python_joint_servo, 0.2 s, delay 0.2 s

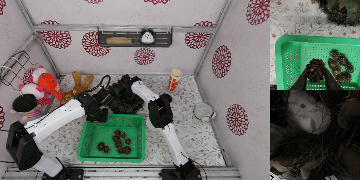R joints 31 143 128 -68 -13 47, 428 0 49, 4 27 -96, -23 -94 -27, 0. L joints -39 90 76 -65 -9 -39, 255 125 156, 24 1 -97, 0 -100 0, 30. Camera -140 -56 873, 65 -1 -76, 0 -100 1
right.servo_j([0.536, 2.496, 2.240, -1.194, -0.223, 0.812])
right.gripper.move(0.000)
left.servo_j([-0.689, 1.570, 1.331, -1.134, -0.152, -0.677])
left.gripper.move(0.030)

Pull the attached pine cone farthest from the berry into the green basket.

right.servo_j([0.540, 2.541, 2.221, -1.191, -0.198, 0.816])
left.servo_j([-0.842, 1.472, 0.901, -0.803, -0.182, -0.848])
left.gripper.move(0.000)
